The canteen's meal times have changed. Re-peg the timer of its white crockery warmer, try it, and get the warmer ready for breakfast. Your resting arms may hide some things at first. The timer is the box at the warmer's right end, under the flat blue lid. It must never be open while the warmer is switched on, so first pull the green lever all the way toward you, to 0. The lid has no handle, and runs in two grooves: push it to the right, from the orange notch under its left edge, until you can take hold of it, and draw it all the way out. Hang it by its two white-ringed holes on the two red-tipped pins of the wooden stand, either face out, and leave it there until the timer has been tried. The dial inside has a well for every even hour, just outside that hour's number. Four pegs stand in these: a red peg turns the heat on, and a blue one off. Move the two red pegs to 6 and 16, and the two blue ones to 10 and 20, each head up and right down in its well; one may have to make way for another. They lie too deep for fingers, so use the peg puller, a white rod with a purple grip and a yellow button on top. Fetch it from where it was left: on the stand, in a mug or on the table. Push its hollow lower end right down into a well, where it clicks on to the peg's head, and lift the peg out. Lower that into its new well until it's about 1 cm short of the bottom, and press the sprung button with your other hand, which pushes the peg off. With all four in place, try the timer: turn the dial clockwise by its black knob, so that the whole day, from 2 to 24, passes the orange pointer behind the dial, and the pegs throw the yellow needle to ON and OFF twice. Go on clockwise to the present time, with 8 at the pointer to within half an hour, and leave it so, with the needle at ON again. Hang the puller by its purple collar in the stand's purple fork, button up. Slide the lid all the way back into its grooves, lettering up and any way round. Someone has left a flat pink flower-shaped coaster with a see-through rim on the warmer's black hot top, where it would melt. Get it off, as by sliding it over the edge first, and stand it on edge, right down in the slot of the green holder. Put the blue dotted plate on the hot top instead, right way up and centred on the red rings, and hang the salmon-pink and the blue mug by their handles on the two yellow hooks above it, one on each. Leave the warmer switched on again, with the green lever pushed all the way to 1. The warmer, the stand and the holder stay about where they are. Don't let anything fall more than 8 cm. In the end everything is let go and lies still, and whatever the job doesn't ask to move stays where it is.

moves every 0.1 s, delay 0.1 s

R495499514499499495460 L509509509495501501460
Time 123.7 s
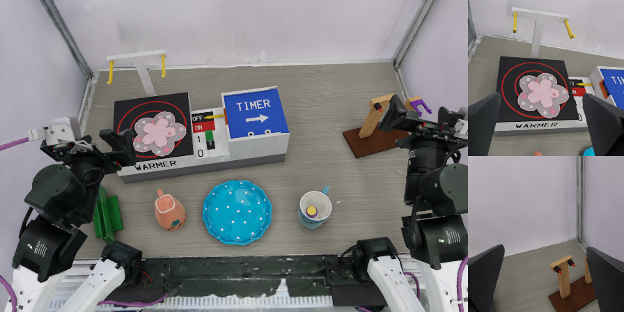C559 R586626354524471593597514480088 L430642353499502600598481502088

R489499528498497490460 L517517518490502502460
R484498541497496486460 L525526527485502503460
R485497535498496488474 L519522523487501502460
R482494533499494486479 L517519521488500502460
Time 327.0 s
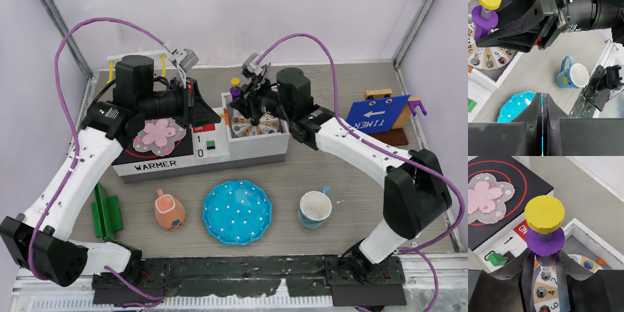C559 R495670396423522560561499579020 L487652369585537538553452429000

R499507501
R500508501
R500507500
R501504500
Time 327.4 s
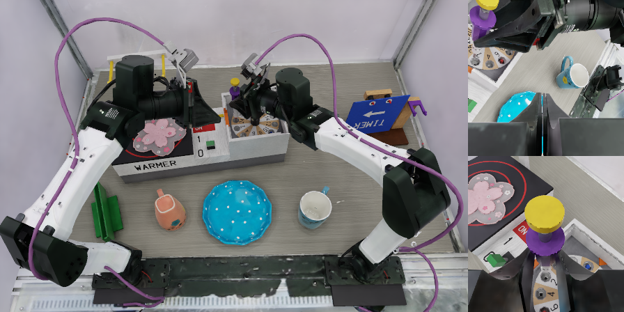C559 R495671397423522559561499579020 L487652369585537538553452429000

R500503499
R500503499
R500503499
R501503499
R501503499
R501503499
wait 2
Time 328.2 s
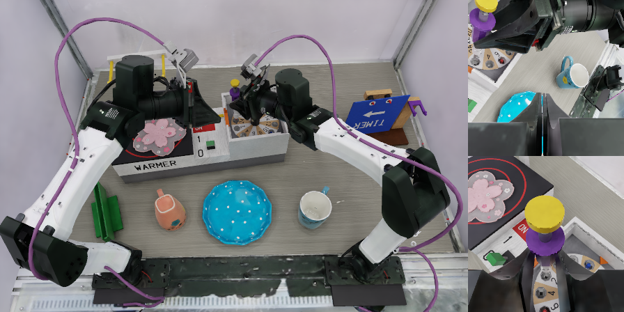C559 R495672396423523559561499579020 L487652369585537538552452429000

hold
hold
R505496511 L506500511
R509494522 L512499522
R514491533 L518499532
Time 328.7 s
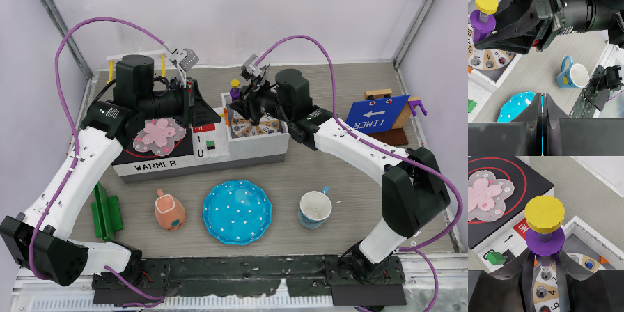C559 R496672397423524559560500580020 L488651371585537538553452430000

R516485540 L520499536
R520480536 L521497535
R522479529 L521494536
R528483519502498499490 L520493537503499499500
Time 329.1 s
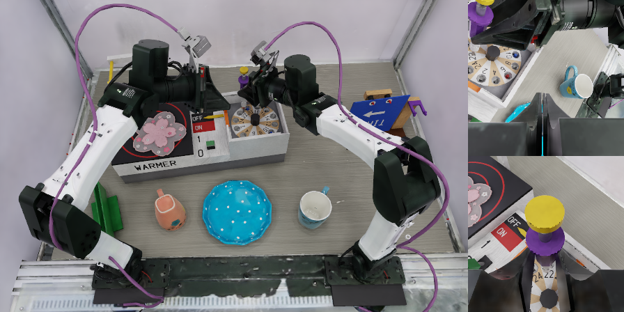C559 R502671410424523561563502578020 L494652382585538537552451430000

R532487512501498498490 L520495537503499499500
R535490506501497498490 L520497537
R537489503501497498490 L520497537
R527489499502497498490 L520497536
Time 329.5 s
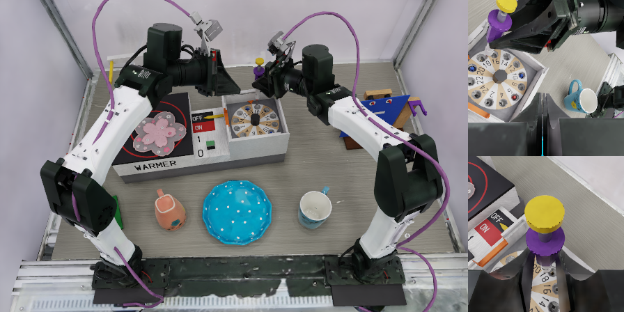C559 R514671415425524561564503577020 L501651393586536537551451429000

R515490496503497499490 L518498533
R504490492503496499490 L512500523
R499493491503496499490 L510503518499498502500
R500496492503497499490 L508504514498498502500
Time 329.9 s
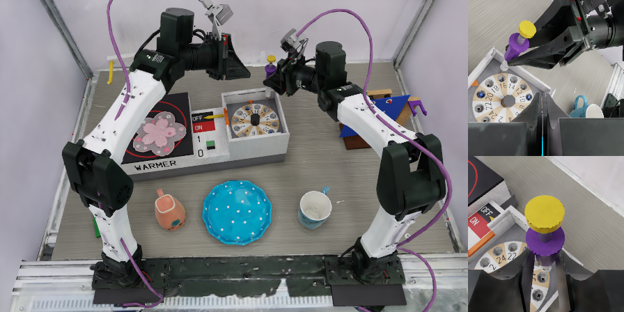C559 R518671416424524561563503577020 L506650402586534537550453428000

R501498493503498499490 L508504515498498502500
R501496494504498499490 L506506512497498502500
R501493495505498499490 L504508510497497503500
R500492496505498499490 L504508508497497503500
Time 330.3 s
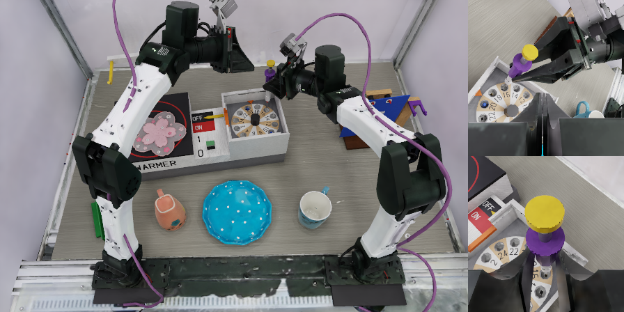C559 R518675415424525560563504578020 L508649406586534537550453427000

R500493497505499499490 L504506508497498502500
R500494497505499499490 L505506508498498502500
R501495497505499499490 L504508509497498502500
R501495497504499499490 L503508507497498502500
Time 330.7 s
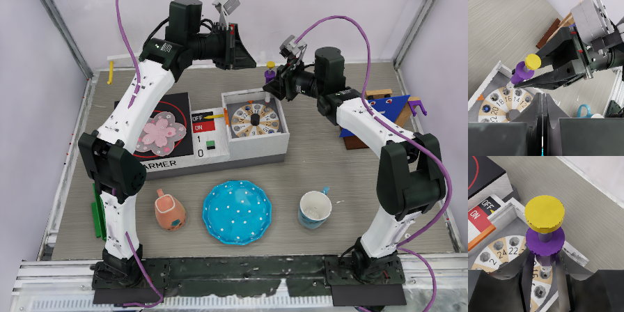C559 R518676414424525560562504578020 L509649409586534538550453427000

R500492497504499499490 L502507504497498502500
R500491498504499499490 L501507501497498502500
R501490498504499499490 L500506500498498502500
R501491498504499499490 L500506501498498502500
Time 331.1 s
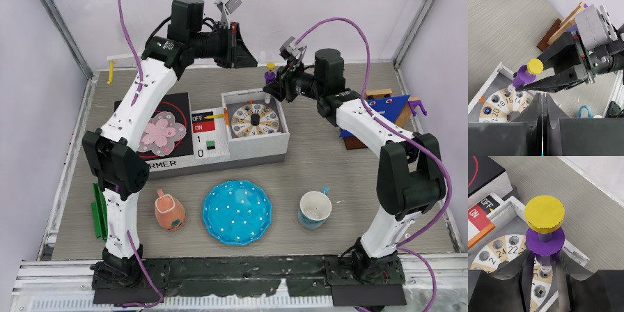C559 R518676414424525560562504578020 L510649410586534538550452428000

R501491498504499499490 L501506501498498502500
R500491497504499499490 L500505501
R500491497504499500490 L500504501
R500491497503499500490 L500503501
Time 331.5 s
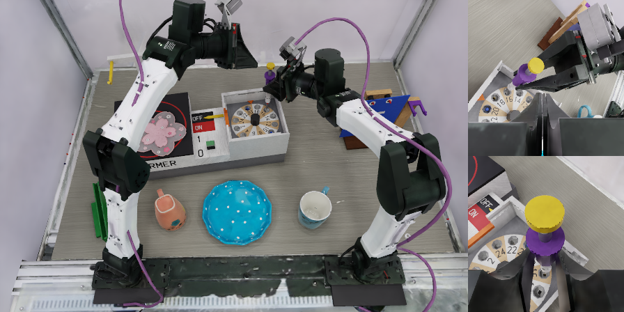C559 R518676414424525560562502578020 L510650410585536538552452429000

R500492498
R500494499
R500497500
hold
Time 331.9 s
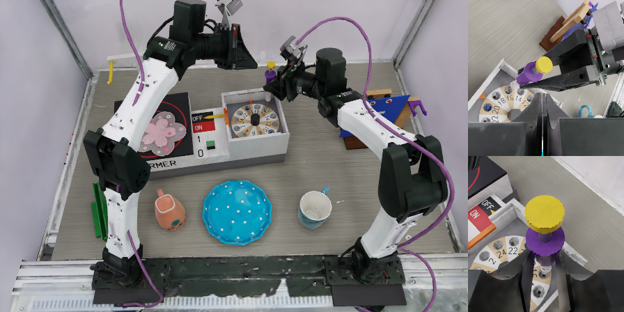C559 R518674414423523560562500579020 L510651410585537539553452430000

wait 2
R499501498
R497503496500500499490
R497503496
R498503497
R498503497
R498504497
R498504497
R498504497
R498503498
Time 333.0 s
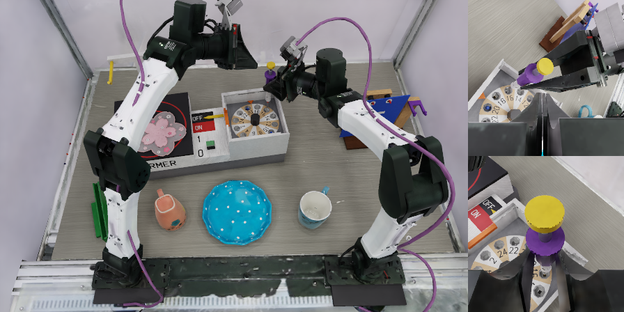C559 R518674413423523559561500579020 L510651410585537539553452430000

R499502500
hold
hold
hold
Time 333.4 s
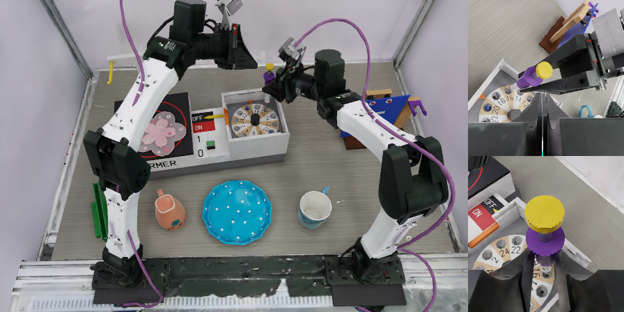C559 R517675413423524559561500579020 L510651410585537539553452430000

hold
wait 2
R500505500
R500509500
R500515500
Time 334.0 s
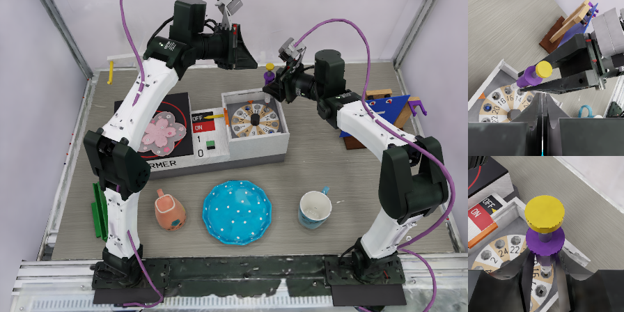C559 R518676413423524560561500579020 L510651410585537539553452430000

R500516501
R500516503 L505506502
R499514504 L509511504
R499513505 L511514505
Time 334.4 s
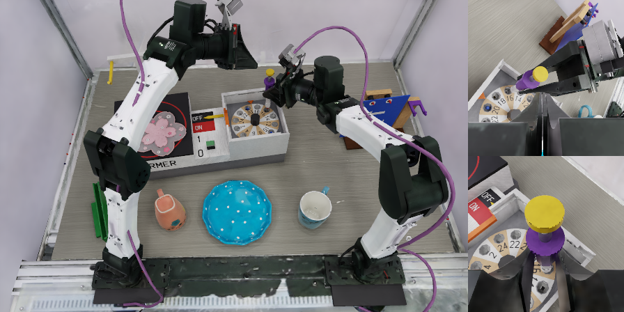C559 R518679412423524560561500579020 L511651410585536538552452429000

R499512505 L509515505
R499514505 L507517506
R499516504 L505517507
R499518504 L505516507
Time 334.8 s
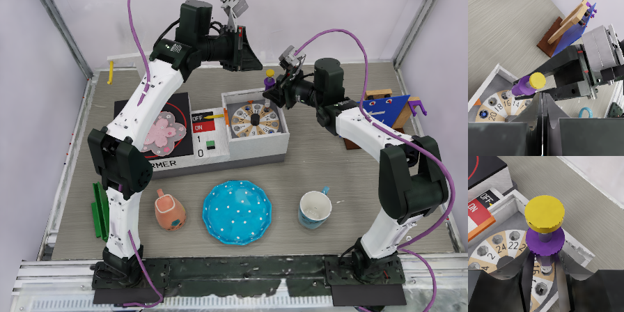C559 R518679412423522560561498579020 L514653410586536537551452428000

R499519504 L506517507
R499519505 L506517507
R499519505 L505517507
R499520505 L503516507
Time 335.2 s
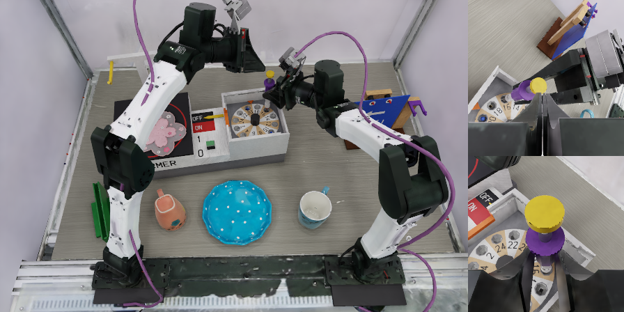C559 R518680412423521560561498579020 L516655411586535537550452428000

R499519504497500499490 L501513506
R499517504 L500511506
R499516504 L500510505
R499515505 L500510504
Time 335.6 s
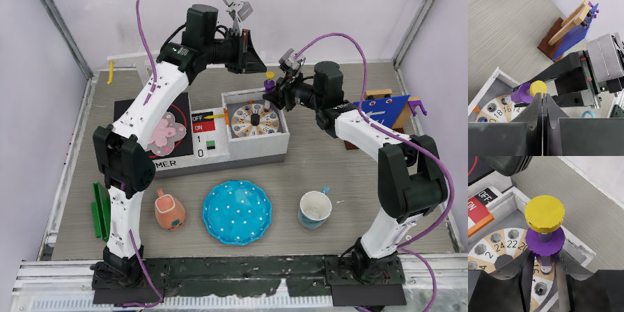C559 R518681412423522560561498579020 L516656412586535537551452428000

R499516504497500499490 L499509504
R499515504497500499490 L500507502
R500509502 L500503501
R500502501 L500500500
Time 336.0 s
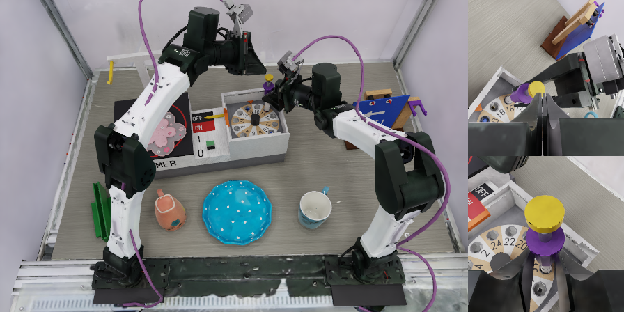C559 R518685413423524560561500579020 L516659413585537538553452430000

R500498500
R500498500 L500497499
R500498500 L500497499
R500498500 L500497499
R500498500 L500497499
R500498500 L500497499
R500498500 L500497499
R500498500 L500498499
R500498500 L500497499
R500498500 L505504502
R500498500 L509511505
L511517506
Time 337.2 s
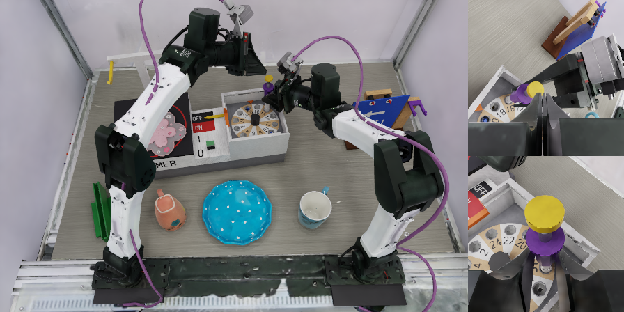C559 R518686413423524560561500579020 L517659413585537538552452430000

L510524507
L506523506
L503522506
L501518506
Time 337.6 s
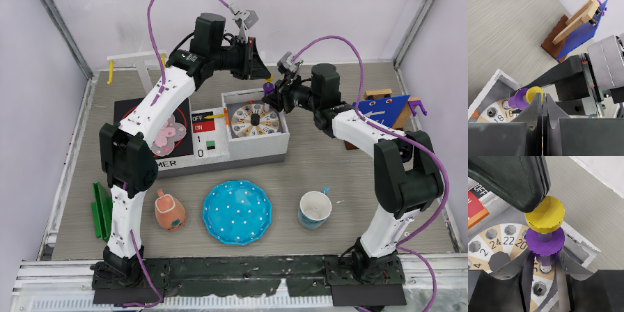C559 R518686413423524560561500579020 L519664413585537537552452429000

L500517505
R500497500 L500517503
R500495500 L499517502
R500493500 L497519500
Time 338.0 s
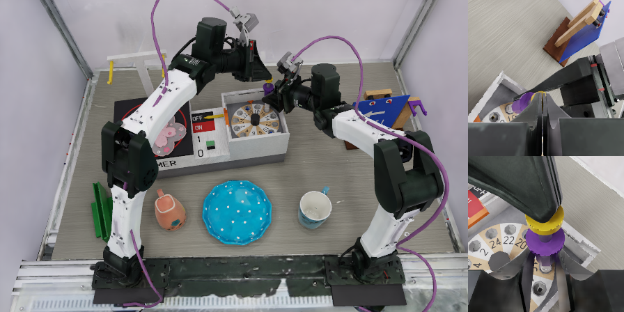C559 R518686413424524560562500579020 L520667414586535538551452429000

R500492500 L497517499
R500492500 L496517498498499502500
R500491500 L495517497497499503500
R500491500 L495517497496499504500
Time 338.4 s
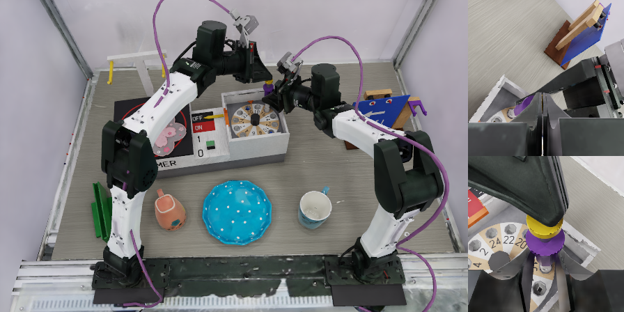C559 R518686413424525560562500579020 L521667415586532539550453427000

R500491500 L495517496495499504500
R500491500 L495517496495499504500
R500491500 L495517496495499504500
R499490501 L495517496495499504500
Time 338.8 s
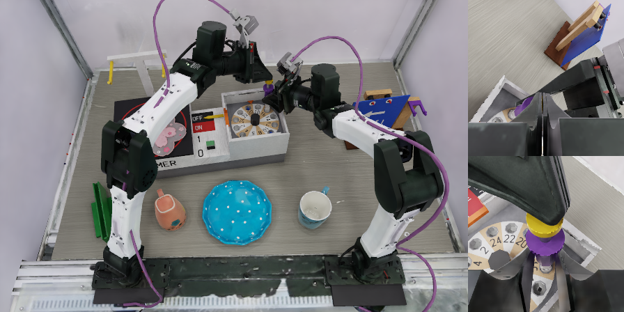C559 R518686413424525560562500579020 L521667415586531539550453427000

R499490501 L495516496495499504500
R499490501 L495516496495500504500
R500491501 L496515496495500504500
R500492501 L497515496495500504500
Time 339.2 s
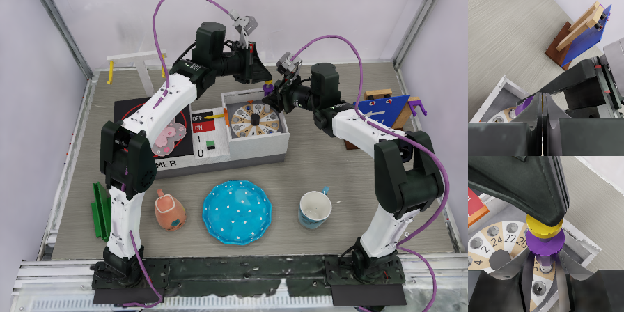C559 R518686413424526559561500579020 L520667415586531540551454427000

R500494501 L497514497495500504500
R500495501 L497514497495500503500
R500496502 L497513497495501503500
R500496502 L498513497496501503500
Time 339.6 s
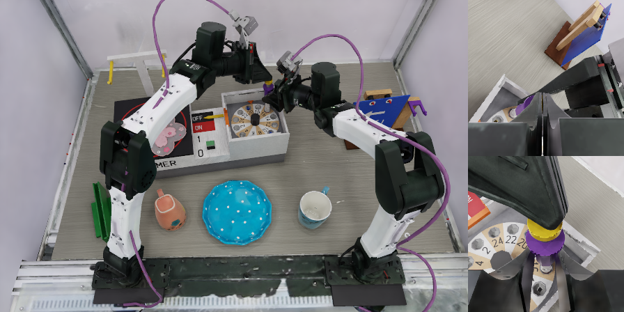C559 R518685413424525559561499579020 L520667415586532540551454427000

R500496501 L498513497496501503500
R499497501 L498513497496500503500
R499497501 L498514498495500503500
R499497501 L498514498495500503500
R499497501 L498513498495500503500
R499497501 L498513498495500503500
R499497501 L498513498495500503500
R500498501 L498513497495500503500
R500498501 L498513497495500503500
R500498501 L498513497495500503500
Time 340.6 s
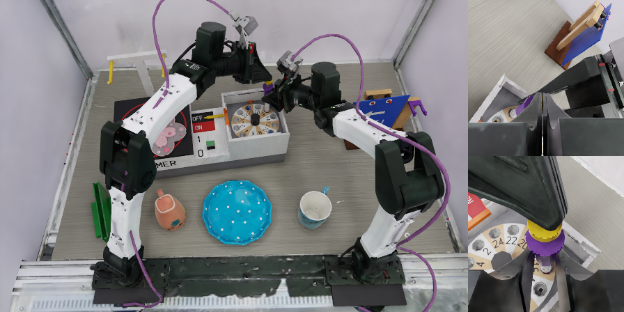C559 R517685412423525559561500579020 L520667415586532540551454427000

R500498501 L498513498495500503500
R500498502 L498513498496500503500
R500498502 L498513498496500503500
R500498502 L496498497496500503500
R500498502 L495483496496501503500
R500498502 L494482496496501503500
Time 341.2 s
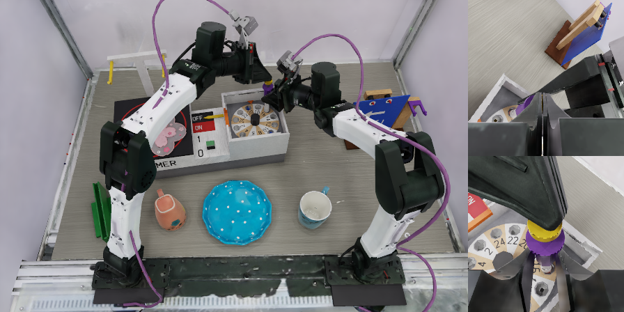C559 R517684412423525559561501579020 L519667414585535539552453429000

R500488502 L488469495
R501483500 L482459494
R502479498498501498490 L472458490503501497500
R503481495495501498490 L465454488506501495500
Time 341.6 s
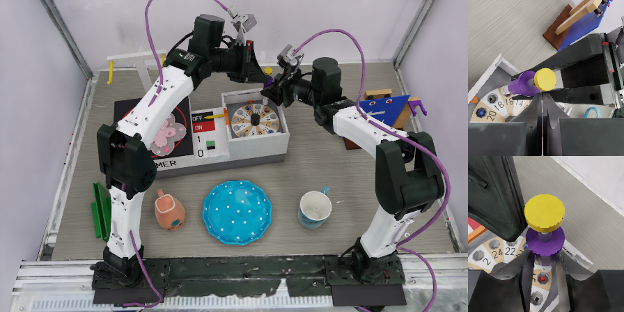C559 R516673416422516561561494579020 L514666410582546535556450434000

R504501491490501496490 L468447487510502492500
R503521486485501494490 L469439482514503490500
R501534483481501493490 L471437480518504489500
R502538482480501493490 L474444481518505489500
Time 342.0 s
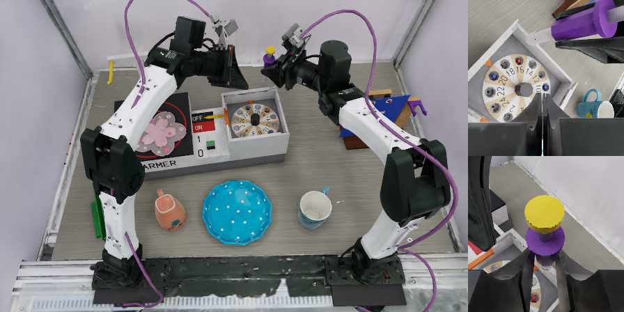C559 R516661415422510562561490578020 L501666404579550535560447440000

R498537475482501494490 L472448483518505489500
R495536469484501494490 L473450487518505489500
R493538466484501494490 L475453488518505490500
R496547472482501494490 L486452494518505490500
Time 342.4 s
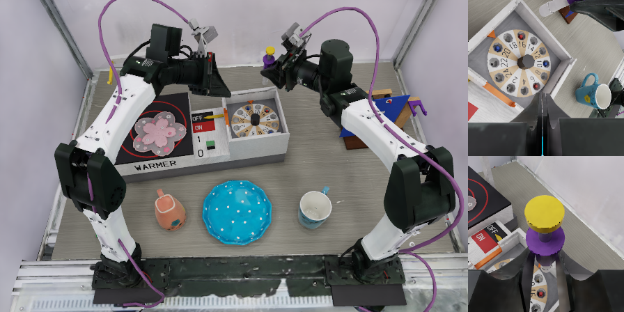C559 R515655409422508562561489578020 L490664397580549535560446440000

R499558477480502493490 L490453495518505490500
R500566482478502492490 L493455495518506491500
R500568482478502492490 L491458495517505491500
R499564481479501492490 L491456498517505491500
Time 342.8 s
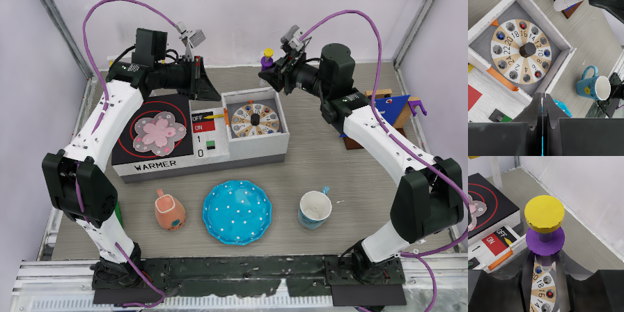C559 R513654405422508562561489578020 L485663394580548535558446439000

R500559482480502492490 L494456499517504491500
R500557483481502492490 L497457499517505492500
R501559484481502492490 L498459499517505492500
R501562484480501492490 L498459500517505492500
